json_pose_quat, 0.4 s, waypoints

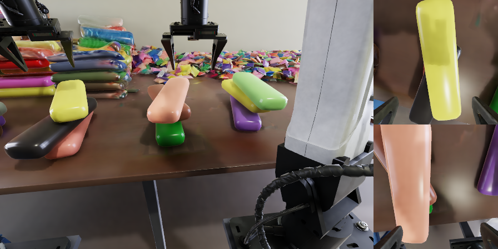R 322 -100 187, 11 0 -99, -12 -99 -1, 94. L 345 250 195, 26 7 -96, 30 -96 1, 94. Camera -103 -40 265, 86 -8 -51, -10 -99 -1
{"right": {"position": [0.322, -0.100, 0.187], "rotation": [0.002, -0.997, 0.060, -0.053], "gripper": 0.094}, "left": {"position": [0.345, 0.250, 0.195], "rotation": [0.015, -0.979, -0.149, -0.135], "gripper": 0.094}}

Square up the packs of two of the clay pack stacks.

{"right": {"position": [0.343, -0.044, 0.154], "rotation": [-0.002, -0.994, 0.107, 0.003]}, "left": {"position": [0.372, 0.247, 0.154], "rotation": [0.024, -0.972, -0.213, -0.100]}}
